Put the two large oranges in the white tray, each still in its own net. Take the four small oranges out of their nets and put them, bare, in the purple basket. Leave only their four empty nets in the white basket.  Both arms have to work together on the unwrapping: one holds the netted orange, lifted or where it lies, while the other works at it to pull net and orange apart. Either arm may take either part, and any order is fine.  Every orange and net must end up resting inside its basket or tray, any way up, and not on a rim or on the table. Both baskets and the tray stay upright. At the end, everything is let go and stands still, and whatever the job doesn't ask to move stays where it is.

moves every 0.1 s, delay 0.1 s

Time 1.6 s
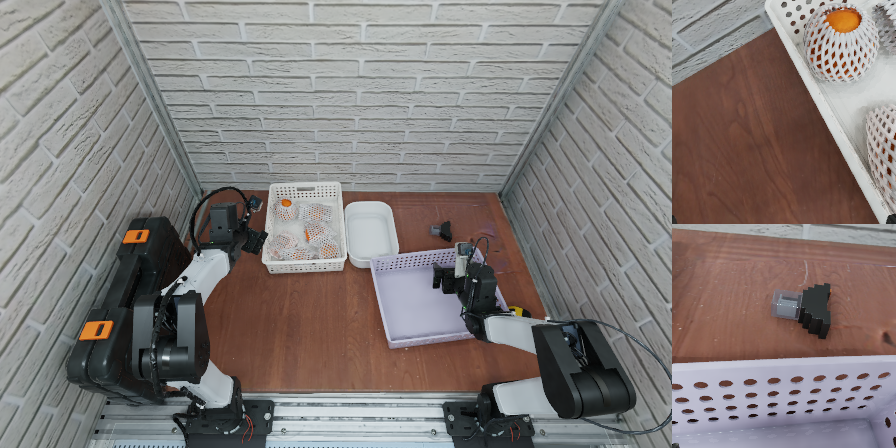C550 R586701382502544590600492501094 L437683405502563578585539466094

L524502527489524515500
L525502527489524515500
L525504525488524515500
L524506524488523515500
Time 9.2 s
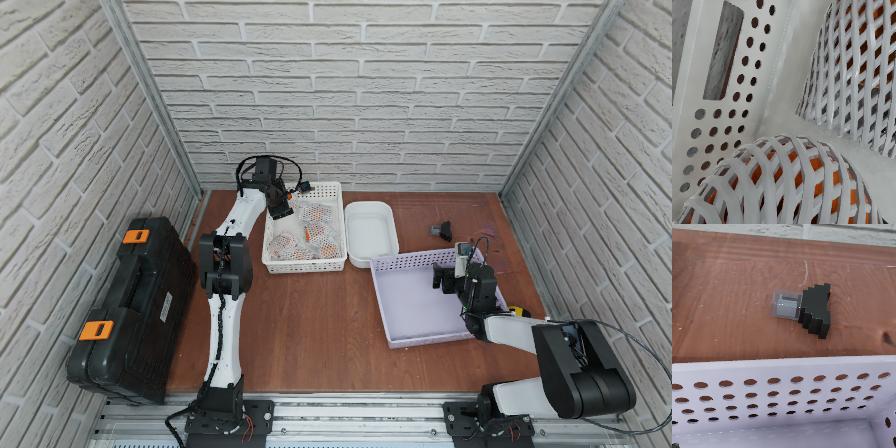C550 R586701382502544590600492501094 L459696439520580557531550419076

L527449502516499492490
L536457501513500493490
L538462501511499494490
L541467499509498495490
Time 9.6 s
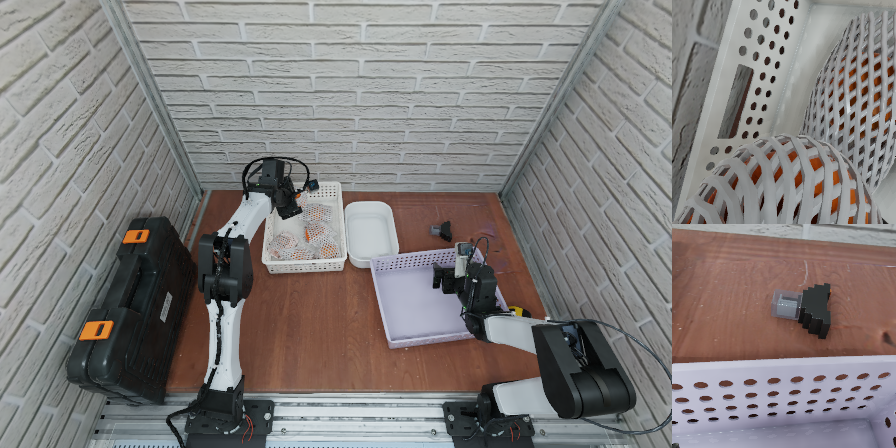C550 R586701382502544590600492501094 L469692438525574562533554422076

L531468498508497497490
L530467499509496498490
L528469499509494498490
L532470499508494498490
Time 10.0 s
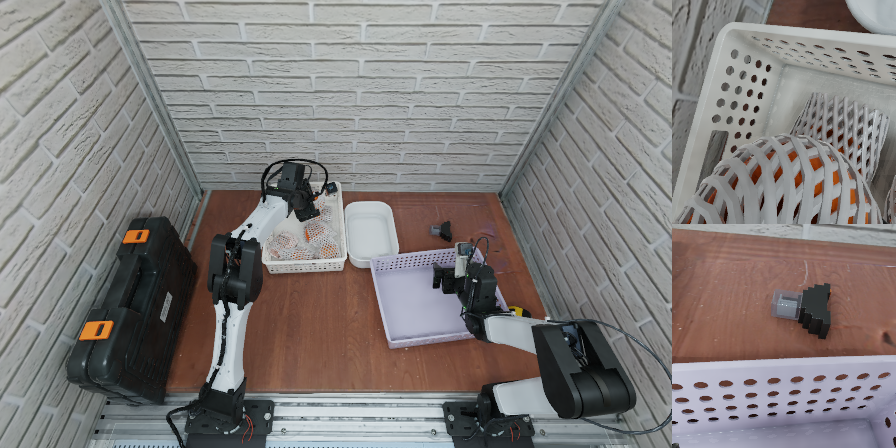C550 R586701382502544590600492501094 L483692435529573562531554422076

L524470500508494498490
L528470500508495497490
L529471502508494497490
L534473502508494497490
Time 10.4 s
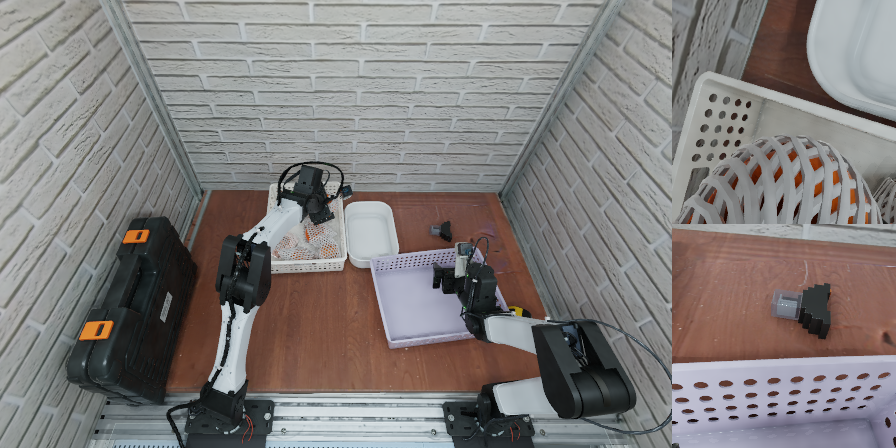C550 R586701382502544590600492501094 L494692432529573562531554422076

L526474505508494497490
L530479505507495497490
L530486505506494498490
L535488504505494498490
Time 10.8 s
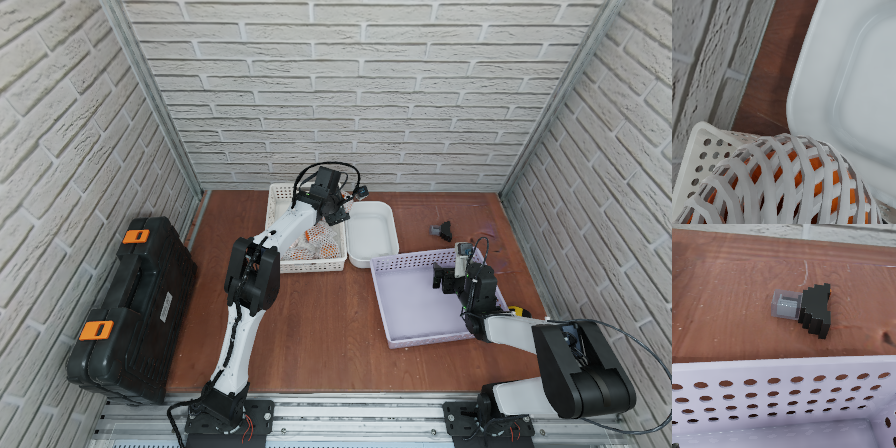C550 R586701382502544590600492501094 L506689430530570565532556424076

L526488503505494498490
L527487501504495498490
L523486502504494498490
L522485504504494498490
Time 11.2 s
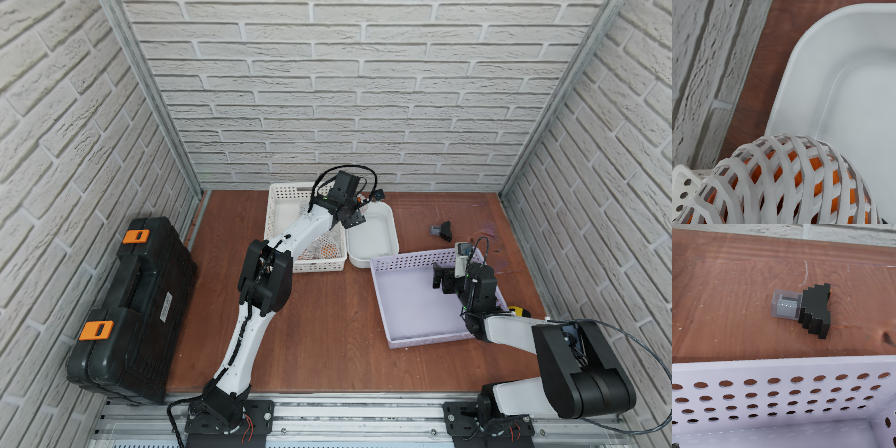C550 R586701382502544590600492501094 L518690429531569566532557425076

L517488503503494499490
L515490501503494499490
L509489502503495499490
L506489502503495499490
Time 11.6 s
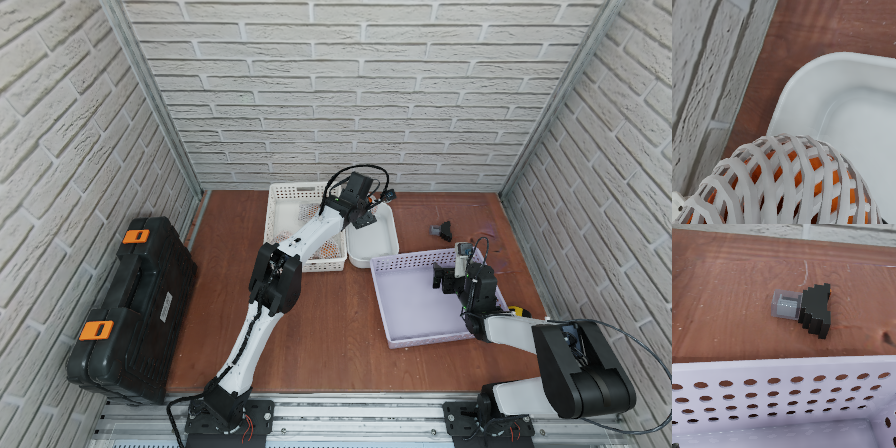C550 R586701382502544590600492501094 L526690428531568566533558425076

L504487504503495499490
L504486505503495499490
L506486504503495499490
L506488502503495499490
